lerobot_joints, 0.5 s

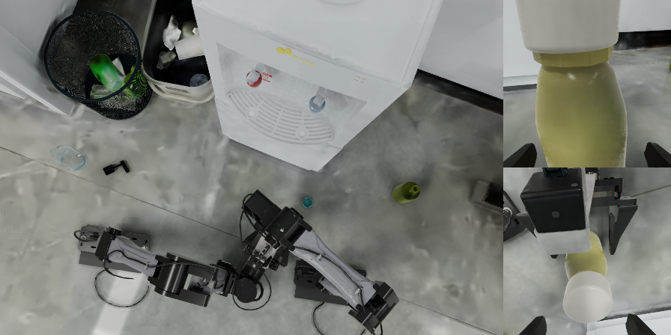R joints 57 75 71 -86 1 -95, 107 -138 173, 0 -1 -100, 46 89 -1, 64. L joints -99 140 58 78 -77 -3, 97 -140 46, 92 -39 -1, -39 -92 -3, 86. Camera 81 -69 1447, 13 2 -99, 15 -99 0
{"right_j1.pos": 56.7, "right_j2.pos": 75.2, "right_j3.pos": 71.5, "right_j4.pos": -86.0, "right_j5.pos": 0.7, "right_j6.pos": -95.3, "right_grip.pos": 69, "left_j1.pos": -99.4, "left_j2.pos": 140.2, "left_j3.pos": 58.3, "left_j4.pos": 77.8, "left_j5.pos": -76.8, "left_j6.pos": -3.1, "left_grip.pos": 94}

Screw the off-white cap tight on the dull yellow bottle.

{"right_j1.pos": 56.7, "right_j2.pos": 75.2, "right_j3.pos": 71.5, "right_j4.pos": -86.0, "right_j5.pos": 0.7, "right_j6.pos": -95.3, "right_grip.pos": 69, "left_j1.pos": -98.6, "left_j2.pos": 140.0, "left_j3.pos": 58.2, "left_j4.pos": 77.7, "left_j5.pos": -76.6, "left_j6.pos": -3.3, "left_grip.pos": 50}
